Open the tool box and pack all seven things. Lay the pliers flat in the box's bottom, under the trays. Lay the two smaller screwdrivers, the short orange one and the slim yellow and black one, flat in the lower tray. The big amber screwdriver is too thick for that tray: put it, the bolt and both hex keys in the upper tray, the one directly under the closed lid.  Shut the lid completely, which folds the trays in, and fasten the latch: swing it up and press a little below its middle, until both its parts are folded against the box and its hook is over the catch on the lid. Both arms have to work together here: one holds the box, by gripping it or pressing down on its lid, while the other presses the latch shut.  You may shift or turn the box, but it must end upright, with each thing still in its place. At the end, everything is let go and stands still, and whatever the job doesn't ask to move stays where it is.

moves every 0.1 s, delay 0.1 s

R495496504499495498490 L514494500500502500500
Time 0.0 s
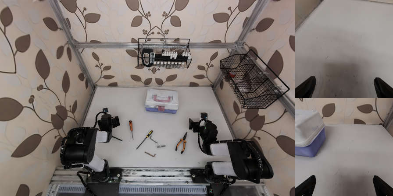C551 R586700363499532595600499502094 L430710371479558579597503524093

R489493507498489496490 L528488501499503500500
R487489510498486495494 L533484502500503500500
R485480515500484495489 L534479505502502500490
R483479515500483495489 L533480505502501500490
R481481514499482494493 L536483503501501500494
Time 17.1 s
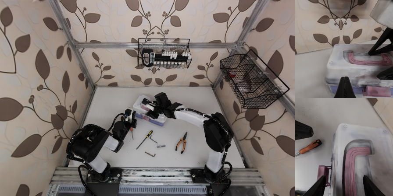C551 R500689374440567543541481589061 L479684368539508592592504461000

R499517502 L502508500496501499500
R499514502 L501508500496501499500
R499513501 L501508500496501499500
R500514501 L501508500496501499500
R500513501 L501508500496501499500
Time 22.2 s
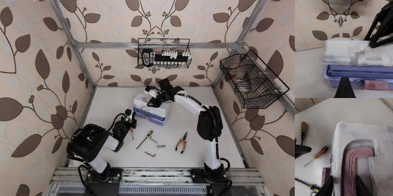C551 R502681384430570517542520589036 L479686368539511591592502461000

R512475508479500512500
R510479503484500510500
R508483499487500508500
R508484498488500507500
R508483499488500507500
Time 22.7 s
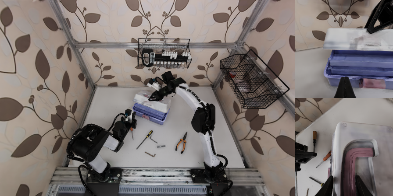C551 R504676390424565506540539583036 L479686368539511591592502461000

R508484498488500507500
R507486496490500506500
R506487494492500505500
R505488493494500504500
R505488493494500504500
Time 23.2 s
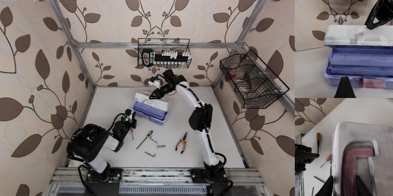C551 R505674391422563502538545581036 L479686368539511591592502461000

R504488493495500504500
R504488494495500505500
R504488494495500505500
R504488493495500504500
R505489493495500504500
R505489493495500504500
R504488493495500504500
R505489493495500504500
R505488493495500504500
R504488493495500504490 L504501513500501500500
R505488493495500504490 L509501526
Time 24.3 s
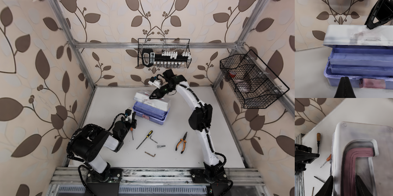C551 R505674391422563502538545580036 L479686368539511591592502461000

R504488493495500504490 L514502536500503500500
R504488494495500504490 L515504541499504500500
R504488494495500505490 L514507535498503501500
R504488493495500505490 L514509529497503501500
R504488493495500504490 L514510525497503501500
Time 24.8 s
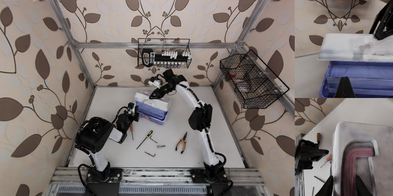C551 R505674391422563502538545580036 L484684381540508591591502460000

R505489492495500504490 L513510524497502501500
R505489492495500504490 L512508524497502501500
R504489493495500504490 L512504524497501501500
R505489493495500504490 L509505517497501502500
R504489492495500504490 L506504511
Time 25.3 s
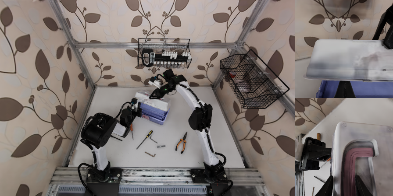C551 R505674392422563502538546580036 L488685389541509591591502458000

R504489492495500504522 L504502507
R504489492495500504522 L503502506
R504489493496500504516 L503501506
R503488495497500504500 L503499506
R503487495498500504500 L503498506
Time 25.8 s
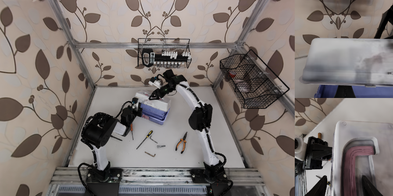C551 R505675391422563500539548579056 L489686390541512590591502458000

R503487495498500504500 L503497506
R503487496499499504500 L503497506
R503487496499499504500 L502495505
R509473499501501507500 L502494504
R516460502502504510500 L502494503
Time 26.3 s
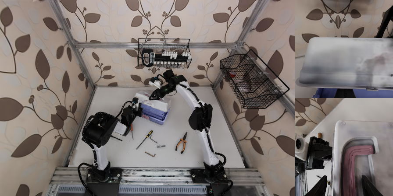C551 R506675391422563500539549578056 L489687390541513590591502458000

R521449505504505513500 L502494503
R522441497508503508500 L502495503
R518432489513499503500 L502495503
R514432484519496497500 L501496502
R514435484524496493500 L501497502
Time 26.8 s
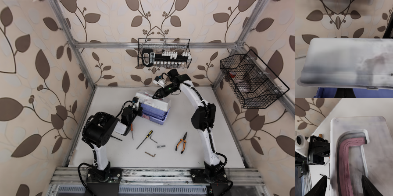C551 R512672391422562501543552574056 L489686391541512590591502458000

R514448482525496489500 L501497502
R512455479526496487500 L501497502
R509463472526495486492 L501497502
R508468470525496488492 L501497502
R506469476525497491495 L501497502
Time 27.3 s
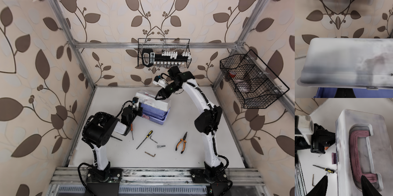C551 R516667380437577507546530584049 L489686391541512590591502458000

R504467486525498495491 L501498501
R502466494524499498491 L500498501
R501468496521499500495
R500468497519499501500
R500466497518499503500
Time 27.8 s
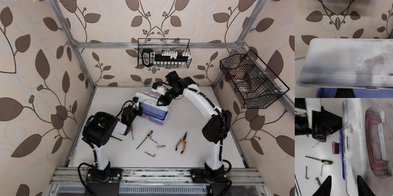C551 R518669373446583514546515587041 L490686391542512590591502458000

R500465497518499503500
R500465496517498504500
R499464496517498504500
R498465498516498504500
R498465500515499505500
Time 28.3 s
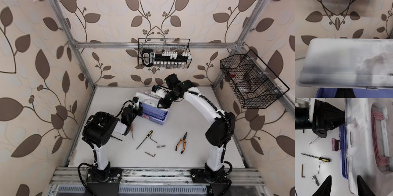C551 R518669370450585518546508588041 L490686391542511590591502458000

R498465503514499506500
R499465503512499507500
R498464503512499507500
R498464503512499507500
R498464503512499507500
R498464503512499507500
R498464503512499507500
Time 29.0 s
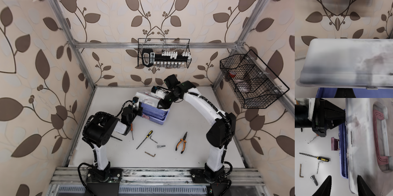C551 R518669370451585520546505589041 L490686391542511590590502458000

R498466502511499507500
R499474501508499505500
R499486501505499503500
R499496501
R498499501
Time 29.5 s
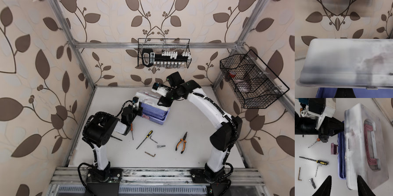C551 R518661371447580528545499589041 L490686391542511590590502458000

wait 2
R498506502 L504492508
R497512504500498501500 L507485516
R496517506 L510481523
R495517507 L510485523497500501500
R495519509500498502506 L510494522495500502500
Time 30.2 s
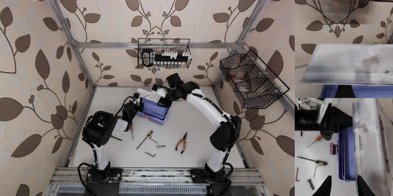C551 R518665372447580528544498590041 L493676398542505591591502458000

R494522509500497502506 L509500521494500502500
R495517508 L509506519493500502500
R495513506 L508508517493500503500
R496509505 L507510515492500503500
R496510503497499501500 L507511514493500502500
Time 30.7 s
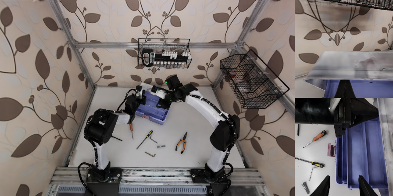C551 R517667373446579529543496590046 L496671406542505591591503458000

R498522505496499501500 L507511514493500502500
R500533507496499501500 L507511514493500502500
R501543509496499501500 L505512509493500502500
R502543510497500501500 L502514504493500502500
R500532511 L500515500494500502500
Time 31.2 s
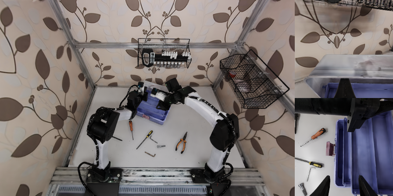C551 R517675373446580527542497591046 L499669412542505590591503458000

R498526510 L500516499494500502500
R498522510 L500516499494500502500
R499524509 L500516499494500502500
R500522507497499501500 L501516499494500502500
R500521506497499501500 L500515499494500502500
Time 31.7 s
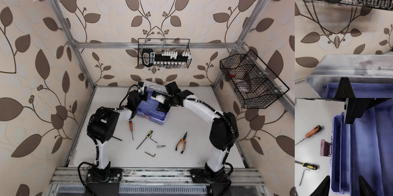C551 R517681375446579529542496590046 L499670412542506590591503458000

R500520504497499501500 L500513499495500501500
R500521503497500502500 L500510499496500501500
R501522503496500501500 L500509499497500500500
R501521503496500501500 L500508499497500500500
R500518504496500502500 L501508499
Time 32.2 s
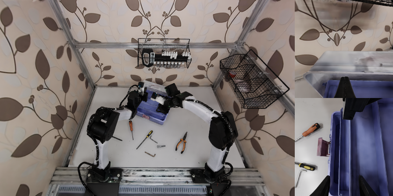C551 R517685376446579529542496591046 L499671412542509590591503458000

R500516503496500502500 L500508499
R501515502496500501500 L500508499
R501514502496500501500 L501508499
R501514501496500501500 L501507499
R501514501496500501500 L500508499
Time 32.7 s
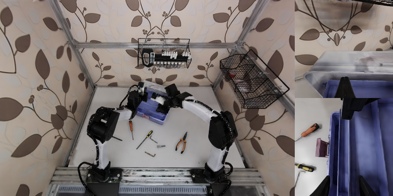C551 R517686376446579529542496591046 L499671412542509590591503458000

R501514501496500501500 L500507499
R501513501496500501500 L500507499
R501513501496500501500 L500507499
R501513501496500501500 L500507499
R501513501496500501500 L501508499
R501512501496500501500 L500507499
R501512501496500501500 L500506499
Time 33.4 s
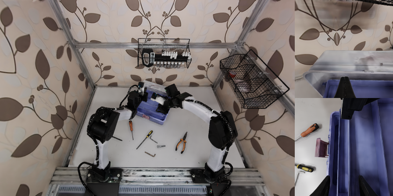C551 R517686376445579529542495591046 L499672412542509590591503458000

R501513501495500501500 L500505499
R501513501495500501500 L500505499
R501513501495500501500 L500505499
R501512501496500501500 L500504499
R501512501496500500500 L501504499
R501511501496500500500 L500504499
R501508500497500501500 L500504499
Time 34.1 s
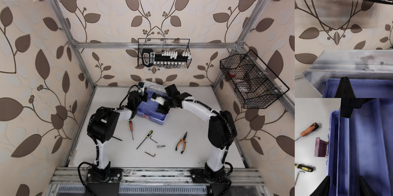C551 R517687376445579528542497591046 L499672412542510590591502458000

R501507500497500501500 L500504499
R501507500 L500504499
R501507500 L500504499
R501507500 L500504499
R501507500 L500504499
R501507500 L500503499
R500507500 L500503499
R500506500 L500503499
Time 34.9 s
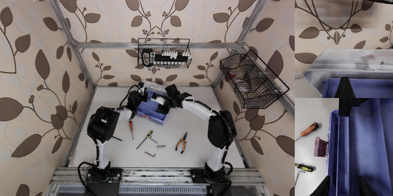C551 R517688376445579527542498591046 L499672412542510590591502458000

R499503499 L500502499
L500502499
L500502499
L500502499
L500502499
L500502499
L500502499
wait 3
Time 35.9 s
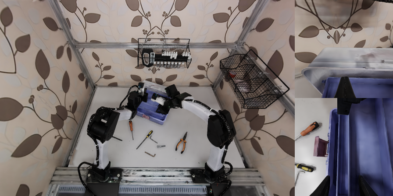C551 R517689376445579526542499591046 L499673411542511590591502458000

hold
hold
R500501500500500500460
R500501500500500500460
R500500500500500500474
hold
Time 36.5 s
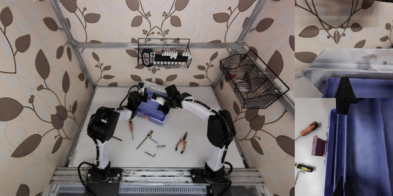C551 R517689377445579527543499590003 L499673411542511590591502458000

hold
hold
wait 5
R505492509
R509484518
R512482525 L494500486
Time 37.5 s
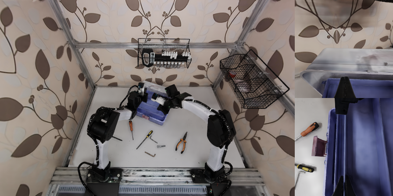C551 R518689377444579526542500591002 L499673411542511590591502458000

R513481527 L488501473
R514483526 L483497462
R511485520 L486486470
R512487521501503499499 L486484471504500499500
R511490521 L485481469505500498500
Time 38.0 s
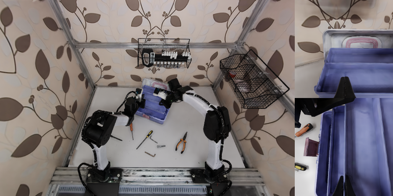C551 R521686386444579524541501591002 L494679401542516590591502458000

R511492524 L481480461505500498500
R509493518 L486476472506500497500
R511497520 L489476482500498496514
R513499524 L491483489493496496510
R513502527 L489495487484495496517
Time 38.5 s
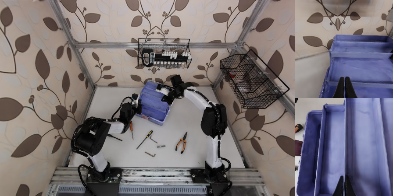C551 R526687395445579526543501590002 L488678389542518589591500458007

R512505527 L487505485478494497508
R510505521 L487512485474493497513
R507503515 L487512486473492498509
R506501512 L486509486473492498510
R505501512 L485508485473492498506
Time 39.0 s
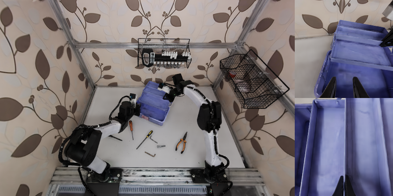C551 R530693404445580525542501591002 L485683383537544582593486465029

R504499509 L484510484473492498506
R503497506 L483511483473491498500
R503491505502501500525 L485510481472492498500
R504486505502501500525 L486509480472493497500
R503476505501501500518 L487509479472493497500
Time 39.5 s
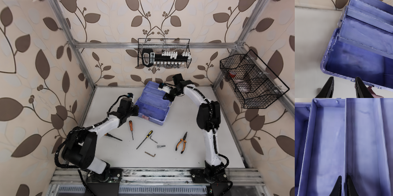C551 R530693405444579524541501591017 L480688378530566569595477480034

R504467505 L487513478471493497500
R504464503 L487518476470494498500
R505467498497503499500 L488520475469494498500
R504485480495500496500 L489516476472495498500
R503502464493498492500 L491512478475495498500
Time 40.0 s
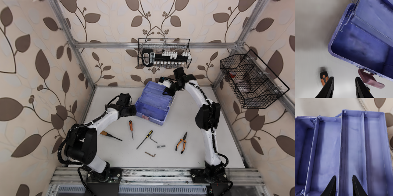C551 R530680408443577528539495592026 L476692373527584547596471496034

R503513451492496489500 L492509479478496498500
R502498462498497491500 L494506483483497498500
R498484464503495492506 L494506484483497498500
R498488462503495490506 L493506484483496498500
R499495457502494489500 L492506484481496498500
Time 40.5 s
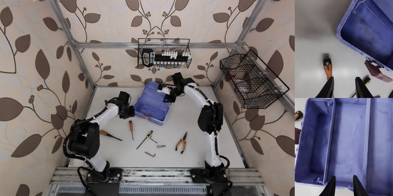C551 R530688393450585516533502595029 L473697368527592529595470507034

R500491469503496491500 L494504485484497498500
R500490470504496491500 L495505485485497499500
R501492469504496491500 L495506484485497499500
R502496459503495489500 L494508485484497499500
R501493469503496491500 L494505487487497498500
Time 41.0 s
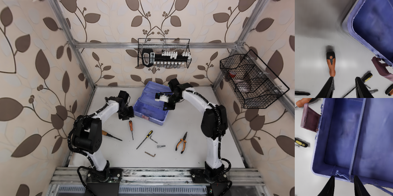C551 R529692377458591509523501597031 L471700366527595515595471515034

R501492470504496491500 L496508489490498499500
R502495468504496490500 L498510490492499499500
R503499458502495488500 L499515491493499499500
R502495468503496491500 L499514491494499499500
R503495469503496491500 L498510492495499499500
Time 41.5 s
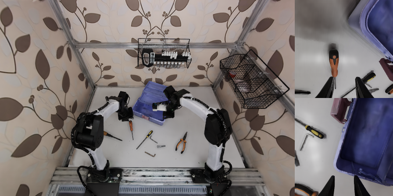C551 R527695362468595504512500599031 L470704364527596509594472518034

R505497467502497490500 L499505493496499499500
R505501460502496488500 L499502494496499499500
R502501455501495488500 L498503492496499499500
R504501455501495488500 L498503492495499499500
R506500461501497488500 L498503492495499500500
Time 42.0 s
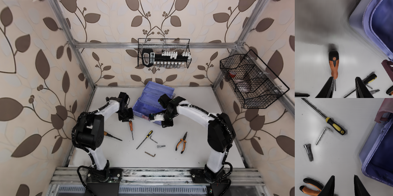C551 R525698347478598500500500600031 L471705364527596509594472518034

R508501461501498488500 L498502492495499500500
R508502459501498487500 L498502492495499500500
R509501462501498488500 L497502492495499500500
R508501466501499489500 L497502492495499500500
R510502472501500490500 L498502492495499500500
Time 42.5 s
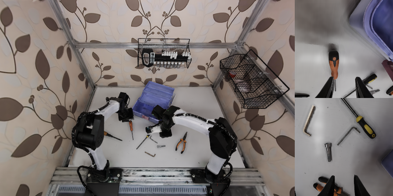C551 R523702332489599498489501599031 L471705364527596509594471518034

R511502476501501491500 L498502492495499500500
R511500480502502491500 L498502492495499500500
R511496487502503493500 L498502492495499500500
R511498492502503495500 L497502492495499500500
R512501495502504496500 L498501492496499500500
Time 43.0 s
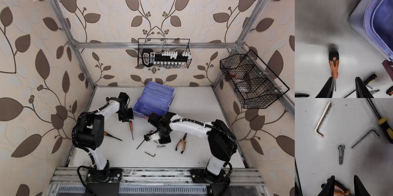C551 R523705324496600497485503599031 L471706364527596508594472519034

R511503496502504496500 L498500494497499500500
R508502498503503497500 L499500495
R506501499503503498500 L499500495
R506502498503503497500 L499500495
R506502498503503497500 L499500495
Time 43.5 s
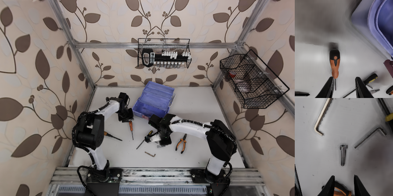C551 R524708323497600496485504599031 L470706364527596508594472520034

R506500498503503497500 L499500495
R507498499502503497500 L499500495
R507497499502503497500 L499500496
R507496499502503497500 L499500497
R507496499502503497500 L499499498
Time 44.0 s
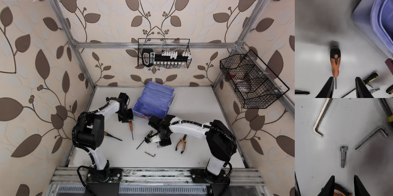C551 R524709323497600497485503599031 L470706363527596506594472520034

R508496499502503496500
R508496499502503496500
R508496499502503496500
R507496499502503497500
R507496499502503497500
R506496498501503497500
R506496498501502497500
R506496498501502498500
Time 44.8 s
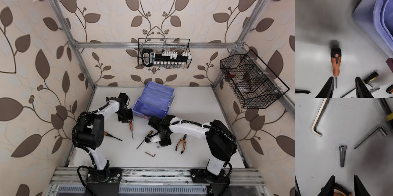C551 R524709323498600497486502599031 L470706362527596505594472521034

R502510496501502497500
R499524495501502498500
R499531495501502497500
R500534497500502497500
R500527500501503498500
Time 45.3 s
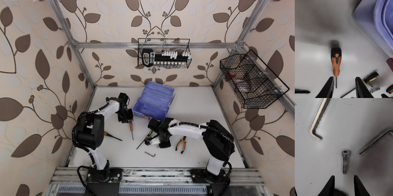C551 R524715321499600497485503599031 L470706362527596505594473521034

R500520502502503499500
R501516502502502499500
R502515501
R503513500501502498494
R504510499500502497494
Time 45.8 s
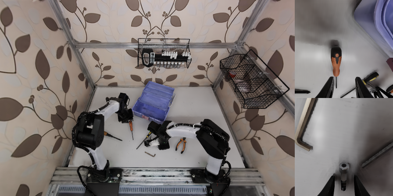C551 R523722322498600498486502599030 L470706362527596505594473521034

R504507499500502497489
R505507497499502497489
R505507497499502497489
R506507497499502497491
R506507497499502496492
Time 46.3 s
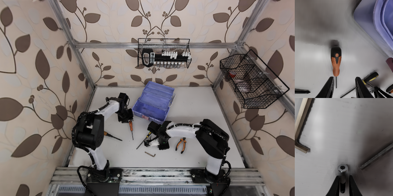C551 R523722322497600499486501599013 L470706362527596506594472521034

R506507497499502496494
R506507497499502496495
R506507497499502496495
R506497497499502496495
R506486497499501496504
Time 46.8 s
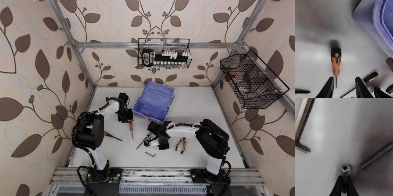C551 R523722322497600499486501599008 L470706362527596506594472521034

R505475498500501497500
R504465499
R500457501
R499451502
R500459501
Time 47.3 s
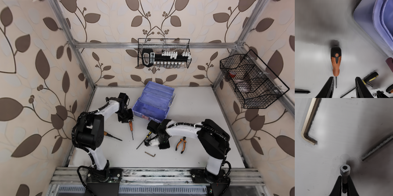C551 R524717322501600497487503599008 L470706362527596506594472521034

R501470500
R503481499
R502484500
R500484501
R499484502
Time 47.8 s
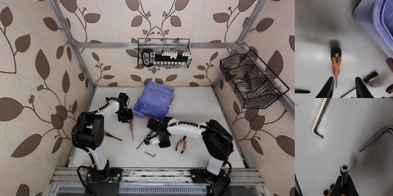C551 R524712321502600496487504599008 L470706362527596506594472521034

R498484502502500502500
R498484502502500502500
R498484502502500502500
R498484503503500502500
R498484503503500502500
R498486503503500502500
R498487502502500502500
